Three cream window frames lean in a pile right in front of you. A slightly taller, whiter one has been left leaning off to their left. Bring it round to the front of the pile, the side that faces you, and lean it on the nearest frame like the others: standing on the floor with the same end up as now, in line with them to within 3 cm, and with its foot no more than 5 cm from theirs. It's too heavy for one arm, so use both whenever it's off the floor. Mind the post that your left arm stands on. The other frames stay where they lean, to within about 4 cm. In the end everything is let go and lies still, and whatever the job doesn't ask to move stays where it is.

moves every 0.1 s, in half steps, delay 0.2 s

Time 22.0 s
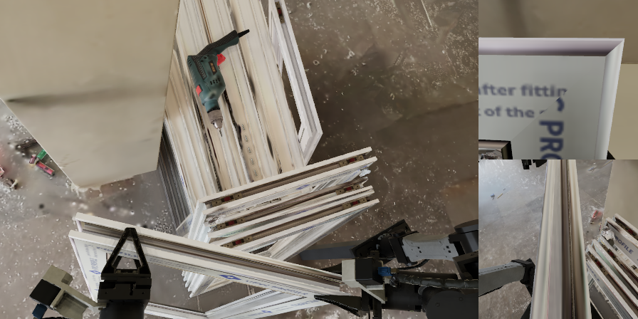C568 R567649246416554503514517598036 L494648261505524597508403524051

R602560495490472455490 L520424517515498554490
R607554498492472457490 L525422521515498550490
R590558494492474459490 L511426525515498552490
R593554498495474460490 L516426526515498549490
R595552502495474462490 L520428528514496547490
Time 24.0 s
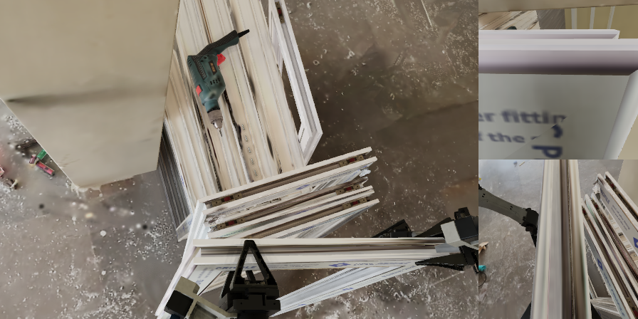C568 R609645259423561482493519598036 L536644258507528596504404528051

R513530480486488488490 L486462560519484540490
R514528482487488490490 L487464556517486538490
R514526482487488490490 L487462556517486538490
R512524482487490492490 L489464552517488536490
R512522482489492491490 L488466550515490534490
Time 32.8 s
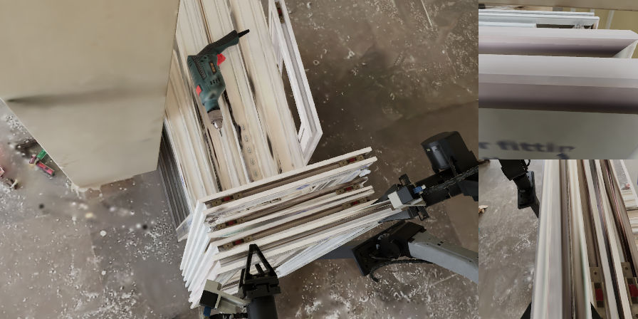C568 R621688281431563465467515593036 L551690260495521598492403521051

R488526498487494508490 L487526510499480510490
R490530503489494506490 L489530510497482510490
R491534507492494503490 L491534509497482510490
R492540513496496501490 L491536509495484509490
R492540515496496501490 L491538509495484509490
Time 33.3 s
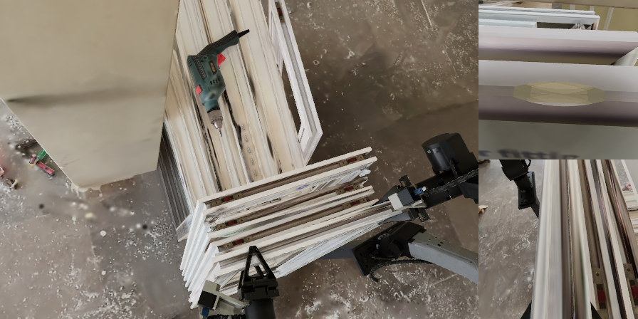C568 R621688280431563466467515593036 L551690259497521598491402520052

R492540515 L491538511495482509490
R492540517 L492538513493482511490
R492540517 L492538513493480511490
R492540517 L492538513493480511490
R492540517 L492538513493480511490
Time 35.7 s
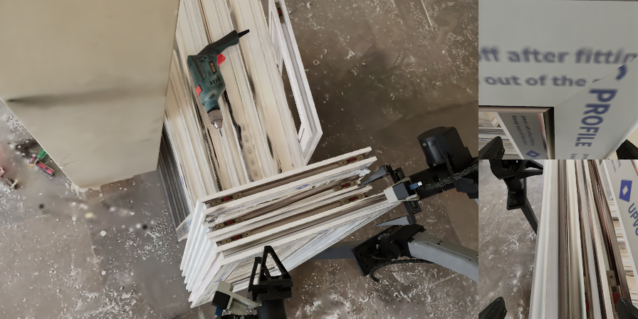C568 R616685286427561469464504593092 L563694257502520598498402520093

R509478477482504484500 L512464484514494498500
R507482477484504484500 L510466483514494498500
R505480479486502486500 L512470480512496498500
R506482483488504485500 L510472485512494498500
R510492485488504485500 L499474492510490499500
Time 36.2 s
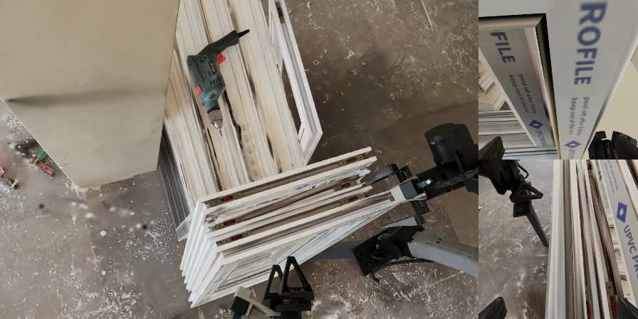C568 R615680284427560467464507593092 L570693253508516598501401516093

R510496485488504485500 L493474491510490499500
R510498487488504483500 L486474488510490499500
R508496487490504485500 L486472486512492496500
R509496489490504485500 L484476486512490498500
R509496489492504483500 L480478485512490498500
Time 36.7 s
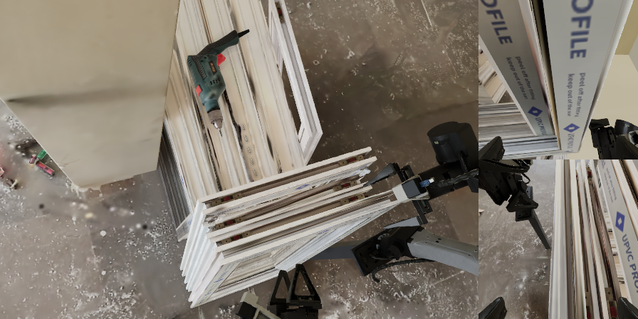C568 R613677283427560466464509593092 L573692250510514599503401514093

R509496493492504485500 L480484487510490503500
R511502492492504483500 L479488493506488503500
R515508492492504483500 L478490499506488503500
R517510492492504483500 L480490501504488503500
R517510490494502485500 L482490500504490501500
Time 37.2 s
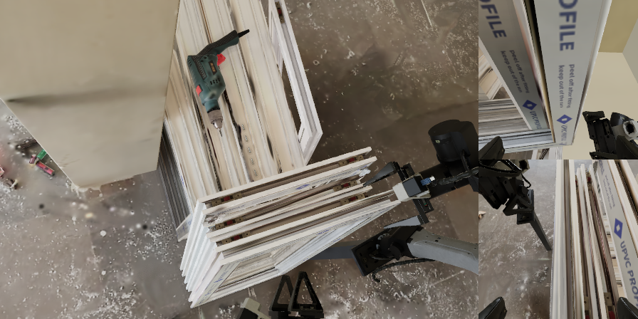C568 R612675283427560466464510593092 L573691248511511599502401510093

R517510490494502485500 L482490500504490501500
R515508492494502487500 L486492500504492501500
R513508494494502489500 L490492499502494500500
R509506495497502492500 L494494499
R506504497 L498496500
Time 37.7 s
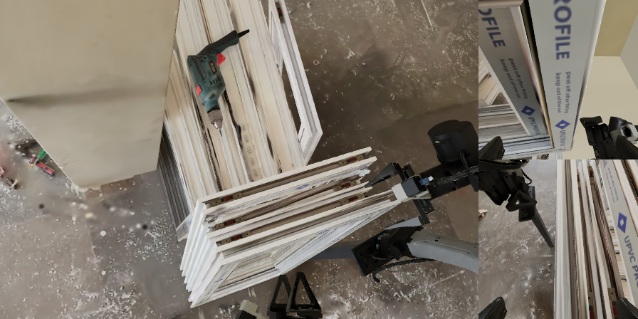C568 R614676282430562465466513593092 L571690248507509599503400509093

L500494500
L502494500
L502496500
hold
hold
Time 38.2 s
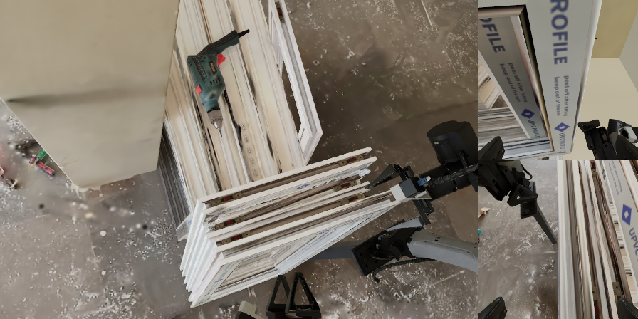C568 R615676282432564465467515593092 L571690248506509599503400509093

hold
hold
hold
hold
hold
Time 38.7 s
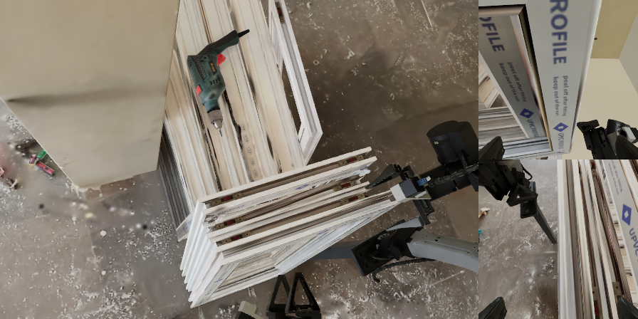C568 R615676282432564465467515593092 L571690248506509599502400509093

hold
hold
hold
hold
hold
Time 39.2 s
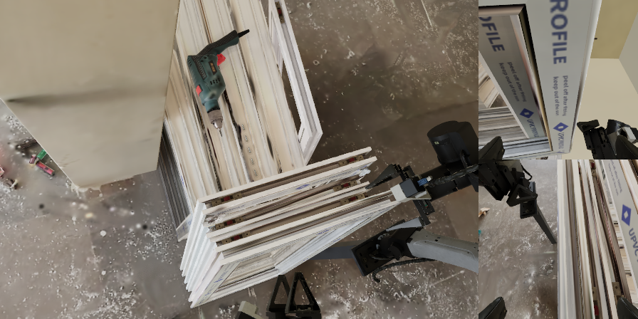C568 R614676282431564465467515593092 L571690248506509599502400509093

hold
hold
hold
hold
hold
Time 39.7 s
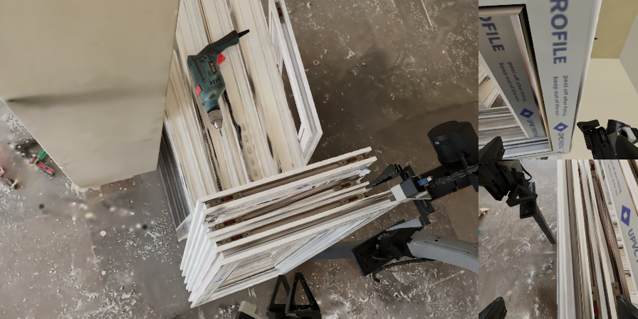C568 R614676282431564465467515593092 L571690248506509599502400509093

done
